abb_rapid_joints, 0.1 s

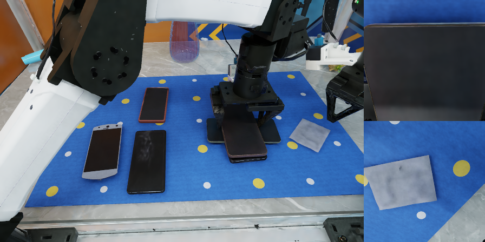R joints -2 78 55 -64 -2 -38, 224 -306 93, 5 4 -100, 59 -81 0, 93. L joints -60 140 126 -76 0 -60, 241 -105 41, 0 1 -100, 1 -100 -1, 90. Camera -108 26 392, 72 0 -70, -3 -100 -3
T_ROB_R: MoveAbsJ [-2.0,78.5,54.8,-64.1,-2.1,-38.1], vmax, fine, tool0;
T_ROB_R: g_MoveTo 93.5;
T_ROB_L: MoveAbsJ [-59.6,140.4,126.0,-76.3,-0.3,-60.2], vmax, fine, tool0;
T_ROB_L: g_MoveTo 90.1;

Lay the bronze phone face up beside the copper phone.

T_ROB_R: g_MoveTo 93.6;
T_ROB_L: MoveAbsJ [-59.7,140.4,125.3,-75.7,0.1,-60.3], vmax, fine, tool0;
T_ROB_L: g_MoveTo 90.4;
